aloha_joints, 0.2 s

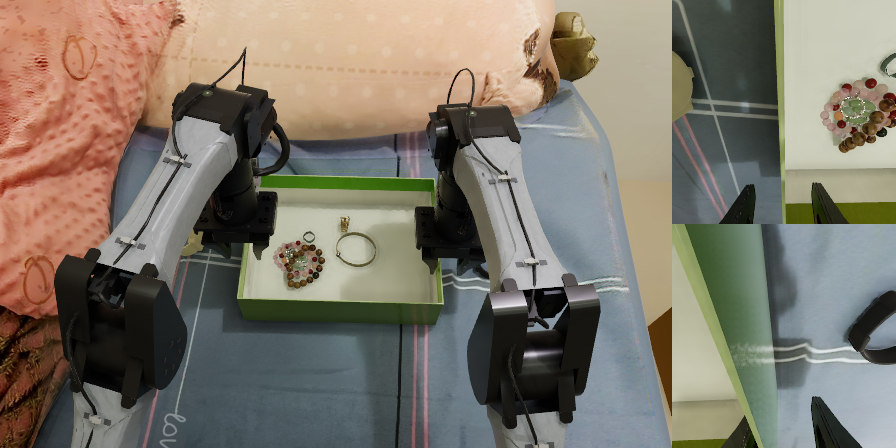R joints 10 148 143 -95 0 8, 444 -154 54, -17 -2 -98, 3 -100 2, 36. L joints -12 145 142 -95 3 -14, 437 129 73, -15 -2 -99, 5 -100 1, 40. Camera 55 -28 794, 52 4 -86, 7 -100 0
[-0.207, 2.532, 2.478, -1.664, 0.049, -0.253, 0.44, 0.169, 2.579, 2.487, -1.657, -0.005, 0.139, 0.40]

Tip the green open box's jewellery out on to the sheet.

[-0.209, 2.571, 2.451, -1.660, 0.046, -0.257, 0.44, 0.187, 2.579, 2.459, -1.663, -0.023, 0.136, 0.41]
